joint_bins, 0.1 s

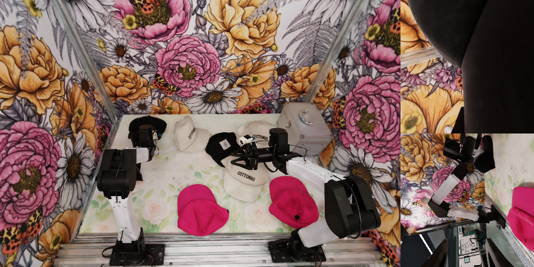R joints 12 87 49 7 -78 68, 291 -75 216, -2 99 -11, -16 -11 -98, 47. L joints -1 116 64 21 -39 81, 513 401 91, 68 62 -39, -42 -11 -90, 7. Camera -133 58 866, 65 0 -76, -2 -100 -1

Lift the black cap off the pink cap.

128 128 128 128 128 128 132 127 123 120 130 133 132 0
